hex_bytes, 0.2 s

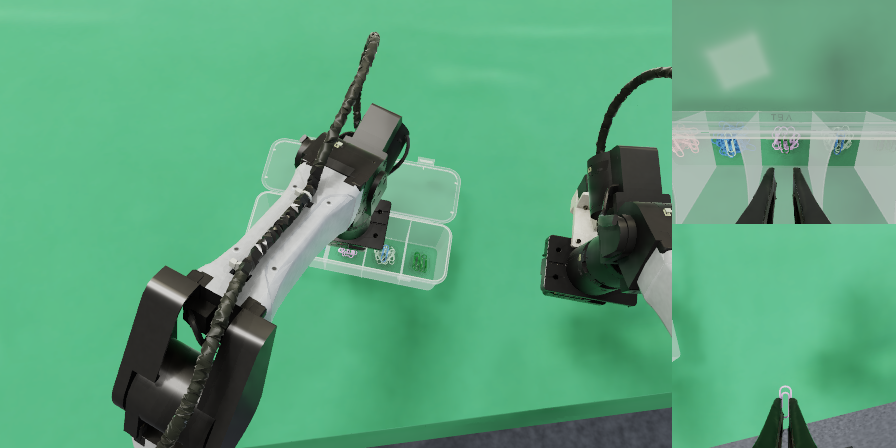R 286 689 226, 4 99 16, 98 0 -20, 7. L 16 735 309, 2 99 14, 98 1 -20, 15. Camera 797, 0 91 41, 100 0 0

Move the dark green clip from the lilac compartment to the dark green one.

800800800800800800FFF7F480485E800800800D79
